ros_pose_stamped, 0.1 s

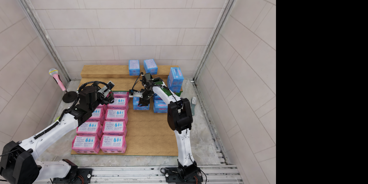R 429 -70 101, 6 46 -88, -100 5 -4, 57. L 409 135 275, 93 -22 -30, 37 67 64, 92. Camera -105 -59 860, 64 0 -77, -1 -100 -1
right_pose: {position: {x: 0.4295, y: -0.0697, z: 0.1015}, orientation: {x: -0.673, y: 0.700, z: 0.151, w: 0.187}}
right_gripper: {position: 0.0569}
left_pose: {position: {x: 0.4095, y: 0.1354, z: 0.2750}, orientation: {x: 0.376, y: 0.712, z: 0.148, w: 0.574}}
left_gripper: {position: 0.0924}

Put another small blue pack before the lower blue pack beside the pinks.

right_pose: {position: {x: 0.4240, y: -0.0650, z: 0.0756}, orientation: {x: -0.673, y: 0.694, z: 0.186, w: 0.175}}
right_gripper: {position: 0.0158}
left_pose: {position: {x: 0.4097, y: 0.1356, z: 0.2751}, orientation: {x: 0.376, y: 0.712, z: 0.149, w: 0.574}}
left_gripper: {position: 0.0928}
